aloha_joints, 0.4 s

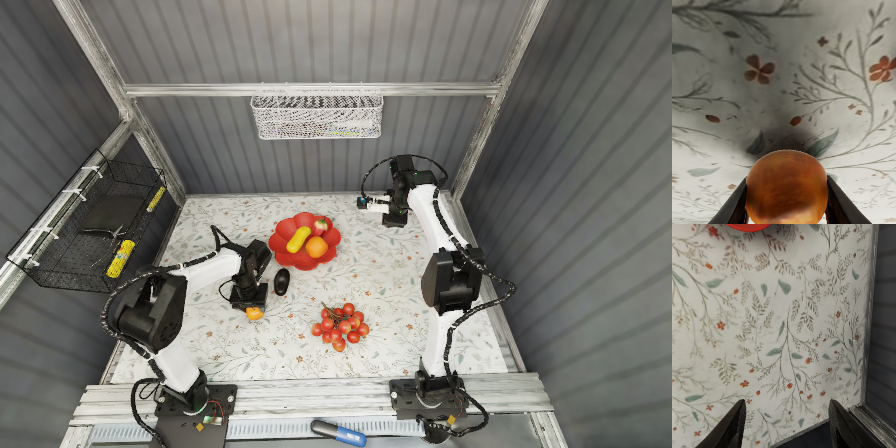R joints 7 115 115 -68 -4 -76, 462 -238 193, 36 12 -93, 93 -14 34, 58. L joints -24 102 63 -60 4 -24, 238 186 28, -18 0 -98, 0 -100 0, 46. Camera -129 -63 893, 63 -1 -78, -2 -100 -1
[-0.417, 1.778, 1.098, -1.043, 0.070, -0.412, 0.48, 0.114, 2.002, 1.999, -1.180, -0.064, -1.323, 0.60]

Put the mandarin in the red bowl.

[-0.453, 1.786, 1.380, -1.246, 0.050, -0.375, 0.00, 0.114, 2.002, 1.999, -1.180, -0.064, -1.323, 0.62]
